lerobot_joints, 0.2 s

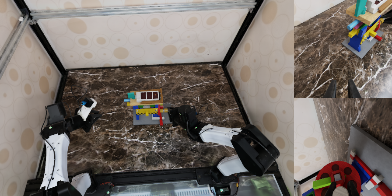R joints 34 84 29 24 8 107, 336 -110 91, 78 35 -52, -55 0 -83, 15. L joints 16 62 47 -40 50 48, 278 253 201, 57 -63 -53, -74 -67 0, 19. Camera -113 46 927, 54 -4 -84, -7 -100 0
{"right_j1.pos": 33.7, "right_j2.pos": 83.9, "right_j3.pos": 28.7, "right_j4.pos": 24.3, "right_j5.pos": 7.7, "right_j6.pos": 107.1, "right_grip.pos": 16, "left_j1.pos": 16.0, "left_j2.pos": 62.0, "left_j3.pos": 47.3, "left_j4.pos": -40.3, "left_j5.pos": 50.0, "left_j6.pos": 47.7, "left_grip.pos": 20}

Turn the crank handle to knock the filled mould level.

{"right_j1.pos": 32.1, "right_j2.pos": 86.1, "right_j3.pos": 32.5, "right_j4.pos": 27.4, "right_j5.pos": 5.6, "right_j6.pos": 105.8, "right_grip.pos": 14, "left_j1.pos": 16.0, "left_j2.pos": 62.0, "left_j3.pos": 47.3, "left_j4.pos": -40.3, "left_j5.pos": 50.0, "left_j6.pos": 47.7, "left_grip.pos": 20}
